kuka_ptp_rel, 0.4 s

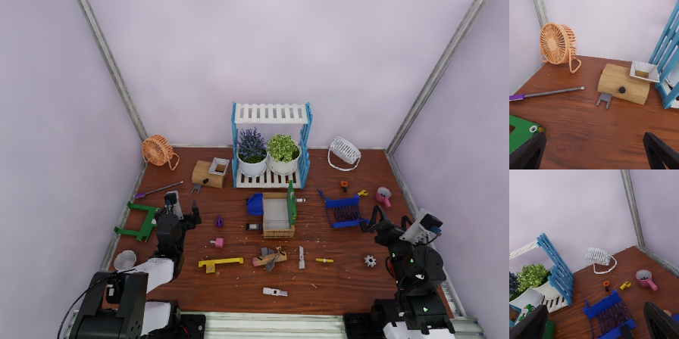R joints 1 12 19 -10 10 24, 237 -325 251, 99 -14 -5, -15 -91 -39, 93. L joints -2 73 13 45 -10 -5, 348 315 122, 96 12 -27, 13 -99 3, 93. Camera -115 58 882, 64 0 -77, 0 -100 0

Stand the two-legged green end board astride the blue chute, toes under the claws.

L: PTP_REL {A1 -1.12, A2 -1.01, A3 4.16, A4 -12.08, A5 -6.15, A6 -7.89}
L: GRIP(85.3)
